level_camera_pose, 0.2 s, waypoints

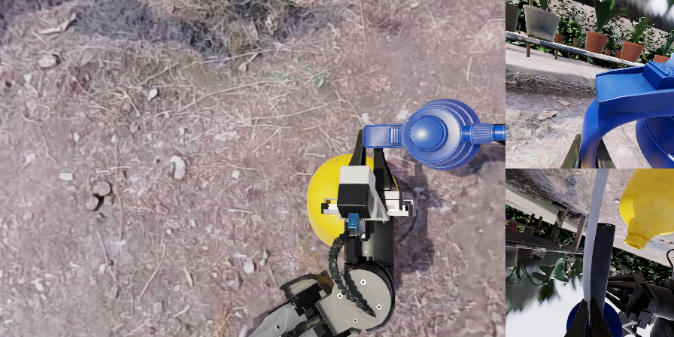R 210 616 167, -90 33 28, -15 36 -92, 4. L 72 598 156, 4 -12 99, 97 -25 -7, 14. Camera 929, -11 97 20, 99 11 0
R553654292410533528485536408004 L518650289504488599597475493014

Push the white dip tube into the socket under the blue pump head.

R551651292410534528485538409000 L518648289504487599596474493000
